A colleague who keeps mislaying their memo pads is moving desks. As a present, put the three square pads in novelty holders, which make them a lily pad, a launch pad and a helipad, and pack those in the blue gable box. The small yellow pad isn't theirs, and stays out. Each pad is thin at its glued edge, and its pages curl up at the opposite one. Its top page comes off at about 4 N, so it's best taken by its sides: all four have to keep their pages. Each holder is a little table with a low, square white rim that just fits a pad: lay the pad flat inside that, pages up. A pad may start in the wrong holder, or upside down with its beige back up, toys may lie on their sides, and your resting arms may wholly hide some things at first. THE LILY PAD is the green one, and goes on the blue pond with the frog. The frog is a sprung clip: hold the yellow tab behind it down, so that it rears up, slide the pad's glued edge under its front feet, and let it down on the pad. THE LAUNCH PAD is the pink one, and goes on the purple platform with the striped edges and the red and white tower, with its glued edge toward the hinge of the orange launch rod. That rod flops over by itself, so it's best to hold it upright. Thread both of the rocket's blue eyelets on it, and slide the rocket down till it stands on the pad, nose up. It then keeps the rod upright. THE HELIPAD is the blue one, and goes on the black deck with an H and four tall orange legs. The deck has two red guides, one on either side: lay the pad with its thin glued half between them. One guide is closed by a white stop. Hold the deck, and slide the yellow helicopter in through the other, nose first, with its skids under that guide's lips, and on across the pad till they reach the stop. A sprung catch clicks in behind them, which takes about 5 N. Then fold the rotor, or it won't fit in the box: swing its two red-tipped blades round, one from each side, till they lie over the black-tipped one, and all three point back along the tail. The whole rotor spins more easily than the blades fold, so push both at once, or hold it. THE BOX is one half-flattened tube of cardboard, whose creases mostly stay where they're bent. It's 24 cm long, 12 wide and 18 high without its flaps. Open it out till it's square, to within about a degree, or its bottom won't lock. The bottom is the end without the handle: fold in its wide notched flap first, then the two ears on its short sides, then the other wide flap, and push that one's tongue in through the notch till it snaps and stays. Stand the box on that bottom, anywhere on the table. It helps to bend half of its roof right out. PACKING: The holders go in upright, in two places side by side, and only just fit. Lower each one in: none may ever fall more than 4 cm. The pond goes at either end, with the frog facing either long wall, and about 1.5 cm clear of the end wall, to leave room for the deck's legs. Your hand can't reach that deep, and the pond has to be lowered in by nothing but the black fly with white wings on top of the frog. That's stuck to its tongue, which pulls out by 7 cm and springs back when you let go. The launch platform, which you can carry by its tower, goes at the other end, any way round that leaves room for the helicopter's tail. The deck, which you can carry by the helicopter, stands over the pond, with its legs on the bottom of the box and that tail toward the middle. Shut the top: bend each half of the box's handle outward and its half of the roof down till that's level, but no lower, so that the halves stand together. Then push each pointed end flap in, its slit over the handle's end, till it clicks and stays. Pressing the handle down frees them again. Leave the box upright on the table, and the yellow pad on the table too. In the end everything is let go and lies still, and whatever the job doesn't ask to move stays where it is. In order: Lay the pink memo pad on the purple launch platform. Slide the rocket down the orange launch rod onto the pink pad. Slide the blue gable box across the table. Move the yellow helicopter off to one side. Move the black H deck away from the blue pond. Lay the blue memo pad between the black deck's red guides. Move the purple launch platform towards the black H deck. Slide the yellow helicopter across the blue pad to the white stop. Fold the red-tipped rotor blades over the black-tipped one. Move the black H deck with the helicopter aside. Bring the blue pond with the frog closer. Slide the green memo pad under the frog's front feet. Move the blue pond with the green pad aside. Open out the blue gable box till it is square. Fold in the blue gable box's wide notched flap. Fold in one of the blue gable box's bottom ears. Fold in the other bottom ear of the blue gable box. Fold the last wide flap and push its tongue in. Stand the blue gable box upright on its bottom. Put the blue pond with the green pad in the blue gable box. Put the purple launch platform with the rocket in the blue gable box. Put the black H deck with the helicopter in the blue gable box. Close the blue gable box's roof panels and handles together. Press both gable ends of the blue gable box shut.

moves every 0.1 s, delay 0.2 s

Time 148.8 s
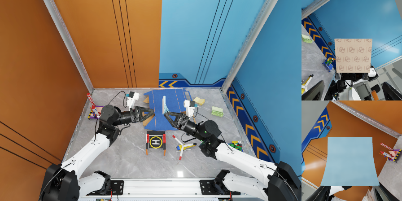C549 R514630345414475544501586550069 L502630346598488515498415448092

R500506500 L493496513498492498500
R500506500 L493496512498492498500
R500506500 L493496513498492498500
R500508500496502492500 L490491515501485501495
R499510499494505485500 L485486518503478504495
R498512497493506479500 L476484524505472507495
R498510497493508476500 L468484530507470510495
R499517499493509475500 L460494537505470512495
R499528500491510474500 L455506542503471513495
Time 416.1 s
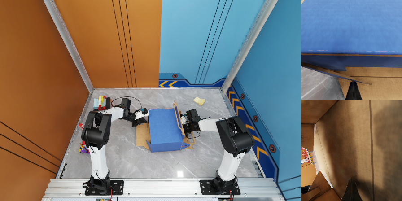C549 R531715365426566511566575492000 L490706379579561505506501400000

R501509496497501497500 L489500492
R501509496497501497500 L489499492
R501509496497501497500 L489499493
R501509496497501497500 L491498493
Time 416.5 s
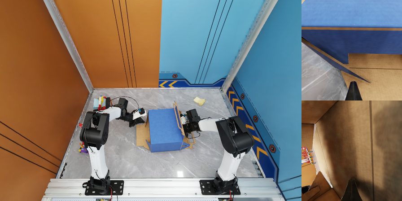C549 R531715365426566511566575492000 L486706379579561506506501400000

R501509496497501497500 L492498493
R501509496497501497500 L492498493
R501509496497501497500 L493497493
R501509496497501497500 L496497494
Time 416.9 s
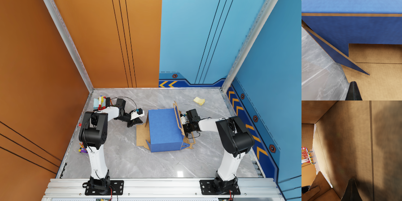C549 R531715365426566511566575492000 L483706378579561506506501400000

R501509496497501497500 L498497494
R501509496497501497500 L500497494
R501509496497501497500 L500497495
R501509496497501497500 L500497495
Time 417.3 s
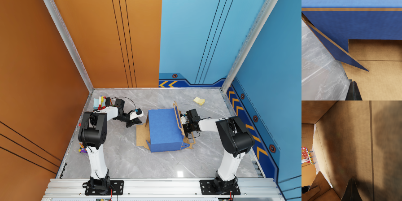C549 R531715365426566511566575492000 L482706378579561505506501400000

R501509496497501497500 L500497495
R501509496497501497500 L500497495
R501509496497501497500 L500497495
R501509496497501497500 L500497495
R501509496497501497500 L500498495
R501509496497501497500 L500499497
R501509496497501497500 L500501498
R501509496497501497500
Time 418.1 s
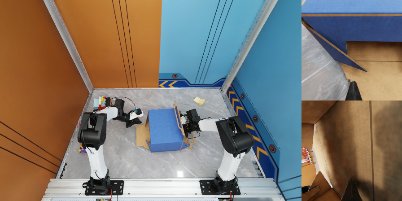C549 R531715365426566511566575492000 L482705377579561506506502400000

R501509496497501497500
R501509496497501497500 L499502499
R501509496497501497500
R501509496497501497500
R501509496497501497500
R501509496497501497500
R501509496497501497500
R501509496497501497500
R501509496497501497500
R501509496497501497500
R501509496497501497500 L486501494
R501509496497501497500 L473502488
R501509496497501497500 L475502489
R501509496497501497500 L475498483500499503500
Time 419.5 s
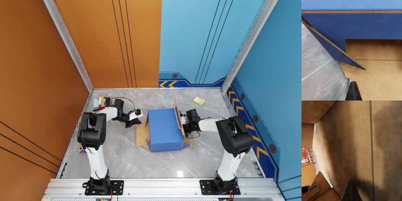C549 R531715365426566511566575492000 L480706377579561505506501400000

R501509496497501497500 L477495477500498505500
R501509496497501497500 L482492469499494510500
R501509496497501497500 L485492468498490516500
R501509496497501497500 L491495470497487519500
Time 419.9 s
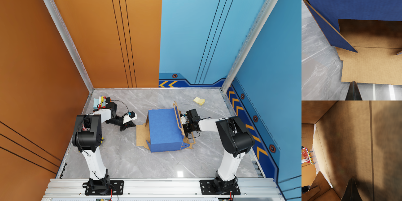C549 R531715365426566511566575492000 L471706371578562507509500400000

R501509496497501497500 L494499474497484521500
R501509496497501497500 L497511484496487517500
R501509496497501497500 L496520494497489513500
R501509496497501497500 L494526505498491509500
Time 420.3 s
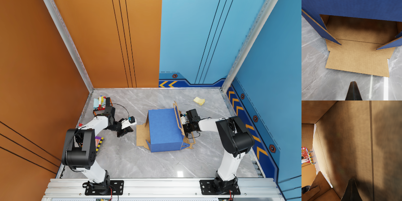C549 R531715365426566511566575492000 L469702359568572513518501402000

R501509496497501497500 L495528507499494507500
R501509496497501497500 L498524509500496505500
R501509496497501497500 L499523509500497504500
R501509496497501497500 L500520507500498504500
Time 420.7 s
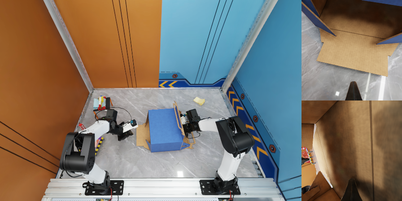C549 R531715365426566511566575492000 L468707356562577515524500403000

R501509496497501497500 L500515506501498503500
R501509496497501497500 L500514506501498503500
R501509496497501497500 L499515505500498503500
R501509496497501497500 L500516506500499503500
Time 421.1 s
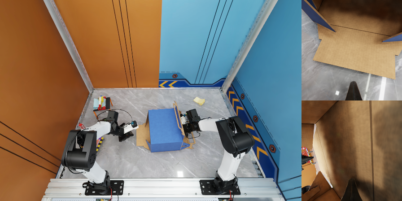C549 R531715365426566511566575492000 L469711357561577516525500403000

R501509496497501497500 L500518505500499503500
R501509496497501497500 L500515504500499503500
R501509496497501497500 L500512504500499503500
R501509496497501497500 L500509505500499503500
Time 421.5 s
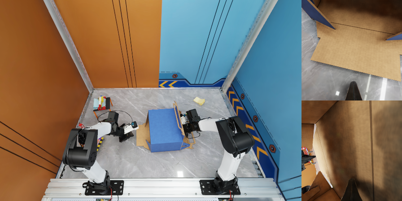C549 R531715365426566511566575492000 L469713357561577516526500403000

R501509496497501497500 L499508504500499503500
R501509496497501497500 L499508503499499503500
R501509496497501497500 L499508503499499503500
R501509496497501497500 L499508503499499503500
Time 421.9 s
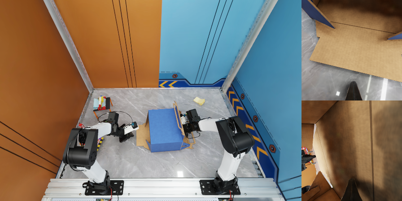C549 R531715365426566511566575492000 L469714358561577517525501403000

R501509496497501497500 L499508503499499503500
R501509496497501497500 L499508503499499503500
R501509496497501497500 L499508503499499503500
R501509496497501497500 L499507503499499503500
R501509496497501497500 L500504503
R501509496497501497500 L500501504
R501509496497501497500 L499500503
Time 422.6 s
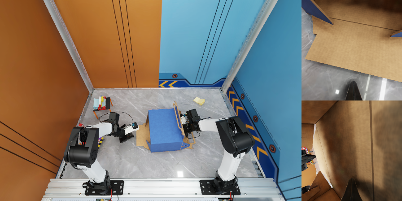C549 R531715365426566511566575492000 L469716358560578516526500403000

R501509496497501497500 L499501503
R501509496497501497500 L499501503
R501509496497501497500 L499501503
R501509496497501497500 L499501503
R501509496497501497500 L499501503
R501509496497501497500 L499501503
R501509496497501497500 L499501502
R501509496497501497500
R501509496497501497500
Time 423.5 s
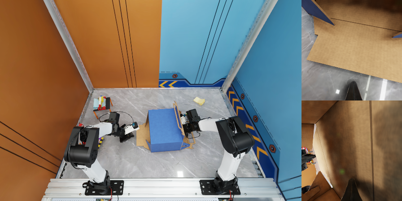C549 R531715365426566511566575492000 L469716358560579516526500403000

R501509496497501497500 L504500500
R501509496497501497500 L508500501
R501509496497501497500 L512500501
R501509496497501497500 L513500500
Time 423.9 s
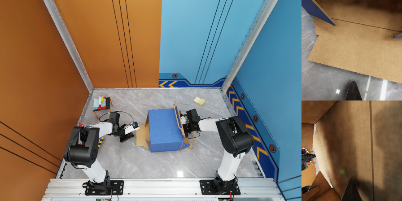C549 R531715365426566511566575492000 L469716359559579517526501403000

R501509496497501497500 L512496500500499496500
R501509496497501497500 L510493500501499493500
R501509496497501497500 L511488500502500490500
R501509496497501497500 L513484499503501487500
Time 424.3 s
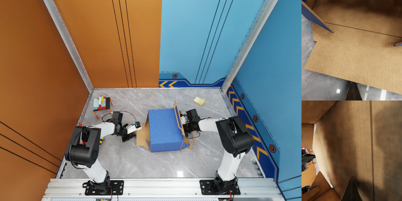C549 R531715365426566511566575492000 L472716359559579517527501404000

R501509496497501497500 L515479498504502485500
R501509496497501497500 L517475498505502483500
R501509496497501497500 L518471498506503483500
R501509496497501497500 L519469499506503482500
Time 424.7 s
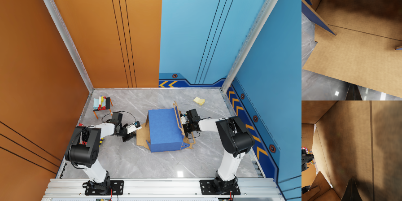C549 R531715365426566511566575492000 L473715359561577519529500404000

R501509496497501497500 L519468499506503482500
R501509496497501497500 L518470498506503483500
R501509496497501497500 L515469498506503483500
R501509496497501497500 L514469498507503482500
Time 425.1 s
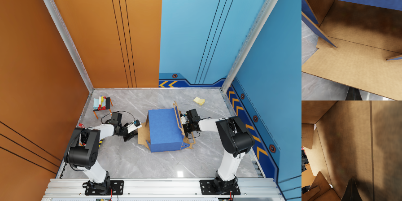C549 R531715365426566511566575492000 L476711360569569521529500404000

R501509496497501497500 L515469497507503482500
R501509496497501497500 L516469497507503481500
R501509496497501497500 L519468498508504481500
R501509496497501497500 L522469499508504481500
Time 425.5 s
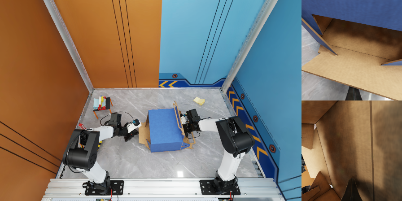C549 R531715365426566511566575492000 L479708360575562523530499405000

R501509496497501497500 L523470499509504481500
R501509496497501497500 L525471499509504482500
R501509496497501497500 L524473499509505483500
R501509496497501497500 L524475500509505483500
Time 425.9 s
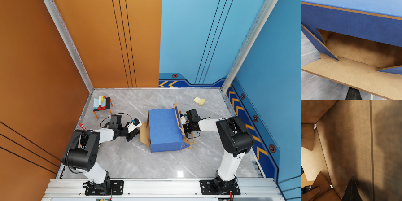C549 R531715365426566511566575492000 L483705360582552526531498405000

R501509496497501497500 L523479500508505484500
R501509496497501497500 L523480499508504485500
R501509496497501497500 L523480498508505486500
R501509496497501497500 L523480498508505487500
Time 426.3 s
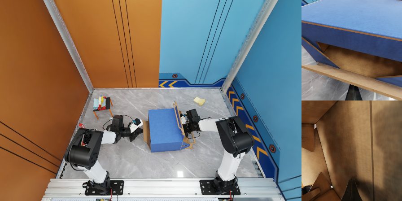C549 R531715365426566511566575492000 L488703361586542528531498405000

R501509496497501497500 L522482498508505488500
R501509496497501497500 L521483498507504489500
R501509496497501497500 L515484497507504491500
R501509496497501497500 L514485497506503493500
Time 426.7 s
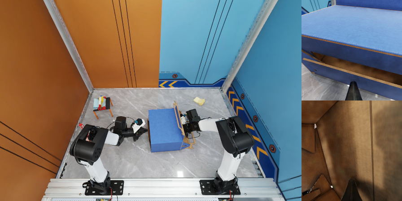C549 R531715365426566511566575492000 L494702361590534528531498405000

R501509496497501497500 L513486497507503494500
R501509496497501497500 L514487497507503494500
R501509495497501497500 L515488497507504494500
R501509495497500497500 L516489497507504495500
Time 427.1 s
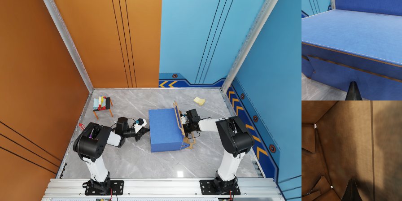C549 R531715365426566511566575493000 L496702362591530528531497405000

R501509495497500497500 L516489496506504495500
R501509495496500497500 L515489495506504496500
R501509495497500498500 L512489495505504496500
R501509495497500498500 L510489495505504497500
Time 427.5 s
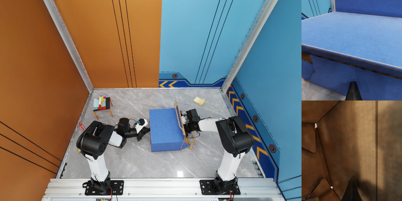C549 R531715365426566512566575493000 L499702362592527529531498405000

R501509495497500498500 L508489495505504497500
R501509495496500497500 L508489495505504497500
R501509494496500497500 L508489495505504497500
R501509494496500497500 L508489495505504497500
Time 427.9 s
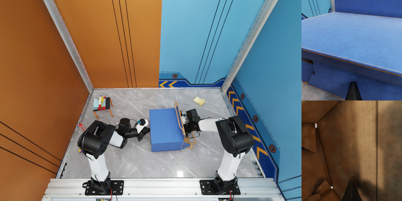C549 R531715365426566512566575493000 L500702362592527529531498405000

R501509495497500498500 L508489495505504497500
R501509495497500498500 L507489495505504497500
R501509495497500498500 L507489495505504497500
R501509494496500497500 L506489495505504497500
R501509494496500497500 L506489495505504497500
R501509495496500498500 L506490495505504497500
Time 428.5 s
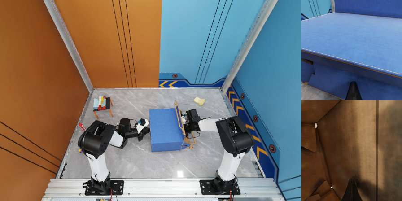C549 R530715365426566512566575493000 L500702362592526530531498405000

R501509495497500498500 L506490495505504498500
R501509495497500498500 L506490494505504498500
R501509495497500497500 L506490494504504498500
R501509494496500497500 L506490494504504498500
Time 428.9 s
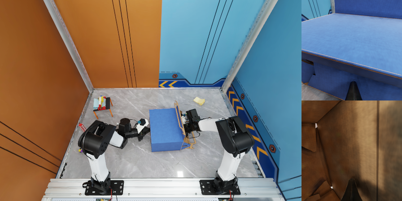C549 R530715365426566512566575493000 L500702363592526530531498405000

R501509494496500497500 L506490494504504498500
R501509495497500497500 L506490494504504498500
R501509495497500497500 L506490494504504498500
R501509495497500498500 L506490494504504498500
R501509495497500498500 L505491495504504498500
R501509495497500497500 L505491495504504498500
R501509494496500497500 L502493496503503498500
R501509494496500497500 L501493497502503498500
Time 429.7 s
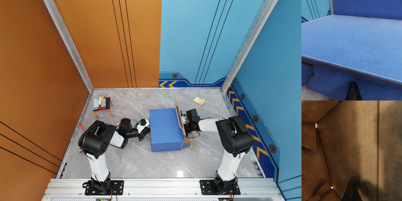C549 R530715365426566512566575493000 L501701362592525529530499405000

R501509495497500497500 L501494497502503498500
R501509495497500497500 L501495497502503499500
R501509495497500497500 L501494497502503499500
R501509495497500497500 L493493496502502499500
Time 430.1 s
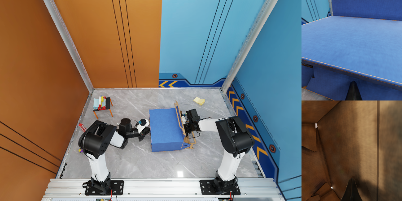C549 R530715365426566512566575493000 L501701362592525529530500405000

R501509495497500497500 L486492496502502499500
R501509495497500497500 L479491495502502499500
R501509495497500497500 L472493497
R501509495497500497500 L469498498
R501509495497500497500 L468500498
R501509495497500497500 L470502497497499502500
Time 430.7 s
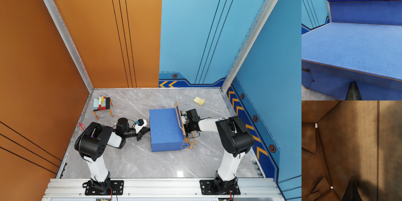C549 R530715365426566512566575493000 L498697360594521526526503404000

R501509495497500497500 L473503497496499502500
R501509495497500497500 L476504497496499502500
R501509495497500497500 L482506497496499501500
R501509495497500497500 L483506498496499501500
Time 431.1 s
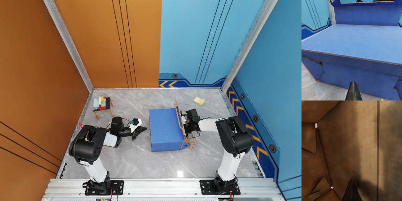C549 R530715365426566512566575493000 L491695360594521526526504403000

R501509495497500497500 L483505499497498501500
R501509495497500497500 L481504499497497501500
R501509495497500497500 L481503500497497501500
R501509495497500497500 L482503499497498501500
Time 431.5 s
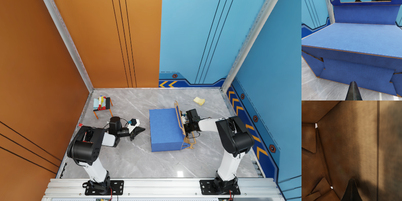C549 R530715365426566512566575493000 L489695360595521525525503403000

R501509495497500497500 L484504499497498502500
R501509495497500497500 L487504500497498501500
R501509495497500497500 L490503501497497501500
R501509495497500497500 L490502502498497501500
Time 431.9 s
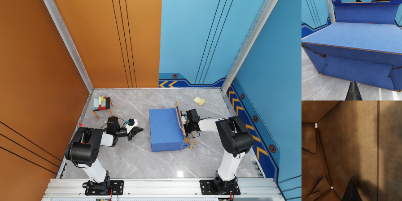C549 R530715365426566512566575493000 L486695359594522525525503403000

R501509495497500497500 L490503503498497501500
R501509495497500497500 L490503503498497501500
R501509495497500497500 L490502503498497501500
R501509495497501497500 L490502503497497501500
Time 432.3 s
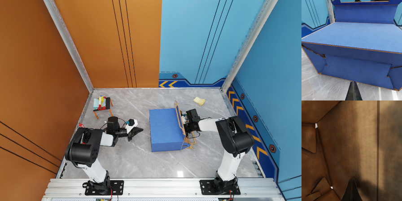C549 R530715365426566512566575493000 L486695359595522524524503403000

R501509495497501497500 L490502503497496501500
R501509495496500497500 L490501504498496501500
R501509494496500497500 L490501504498496500500
R501509494496500497500 L490501504498496501500
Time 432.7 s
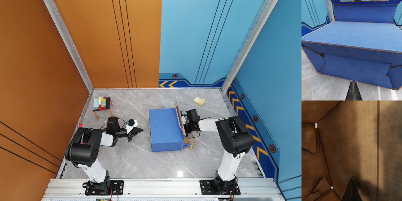C549 R530715365426566512566575493000 L486696358595522524524502403000

R501509495497500497500 L490502504498496501500
R501509495497500497500 L490502504498496501500
R501505496497500498500 L488493504494490503500
R501502497498500499500 L486484505491484506500
R500499498 L480478505488478508500
R500495499500500500500 L474482505483474510500
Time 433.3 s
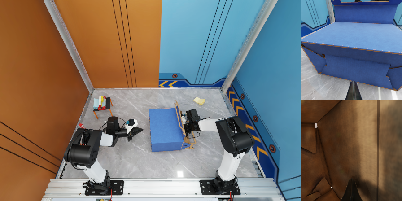C549 R530715365426566512566575493000 L486693359594523526526503403000

R502493500 L468492504478473510500
R504491500 L464497505475472511500
R508488500 L458495506476471511500
R510486499 L454494505476471511500
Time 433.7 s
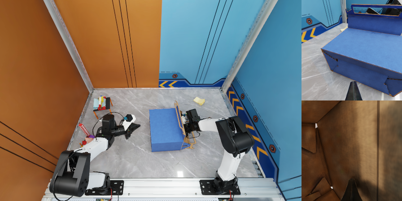C549 R530715365426566512566575493000 L482682359586530541543501410000

R521485500 L449494503477471511500
R529483502 L447495501477471512500
R535482504 L446496498477472512500
R536480505503499501500 L445495496477472511500
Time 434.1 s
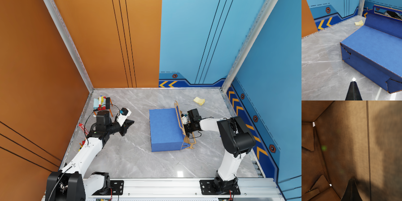C549 R534715364427567510567574492000 L472674361572543554562494422000

R537479505502499501500 L445495494478472511500
R538477506501500502500 L446494492478472511500
R530472505495504503509 L448494491479472511500
R520468503490507506509 L448495490479472511500
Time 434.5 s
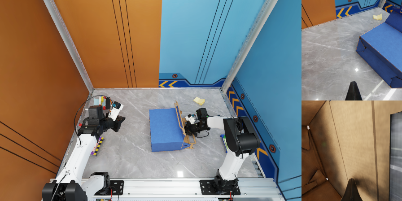C549 R547715364429570509568572486000 L460667362554557561579490439000

R510461500487509508511 L450499490479472511500
R506456496484512509506 L452502490478472510500
R503452491482514509509 L456503489479472510500
R503446488482516510506 L459502489480471511500
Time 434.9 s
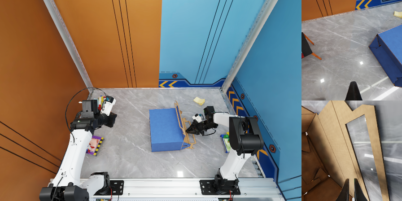C549 R557712364431572506568568472011 L449661363535569563591491459000

R500442484483517510510 L465504488481472511500
R499441482483518510507 L471506488483474510500
R497444478482518511510 L476508488485478508500
R496448476481518511506 L477507488488482507500
